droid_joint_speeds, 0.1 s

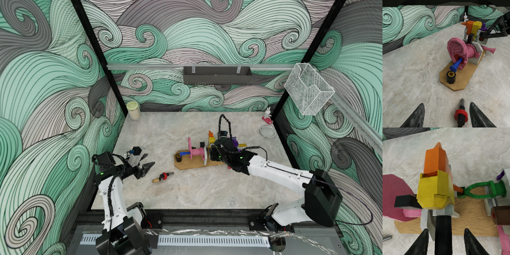R joints 45 84 55 -16 17 37, 315 -51 150, 69 28 -67, 14 -96 -26, 44. L joints 33 52 36 -46 66 60, 232 273 194, 66 -66 -36, -71 -71 0, 59. Camera -132 66 861, 65 1 -76, 1 -100 0

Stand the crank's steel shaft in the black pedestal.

[0.13, -0.35, 0.11, -0.48, 0.07, 0.09, 0.53, 0.00, 0.00, 0.00, 0.00, 0.00, 0.00, 0.37]
